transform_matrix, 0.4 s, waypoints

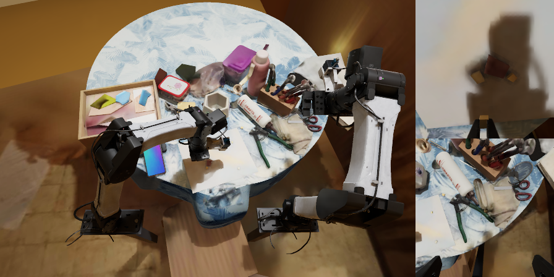R 274 -356 301, 44 2 -90, 0 -100 -2, 95. L 229 8 55, -1 3 -100, -98 -17 1, 9. Camera -127 -16 857, 48 -1 -88, -1 -100 1
right matrix: 0.899 0.003 0.438 0.274 -0.007 -1.000 0.022 -0.356 0.438 -0.023 -0.899 0.301; gripper: 0.095
left matrix: 0.173 -0.985 -0.012 0.229 -0.984 -0.174 0.027 0.008 -0.029 0.007 -1.000 0.055; gripper: 0.009

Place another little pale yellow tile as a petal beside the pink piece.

right matrix: 0.899 0.004 0.438 0.274 -0.007 -1.000 0.022 -0.355 0.438 -0.023 -0.899 0.301
left matrix: 0.082 -0.997 -0.005 0.222 -0.996 -0.082 0.018 -0.006 -0.019 0.003 -1.000 0.040; gripper: 0.000
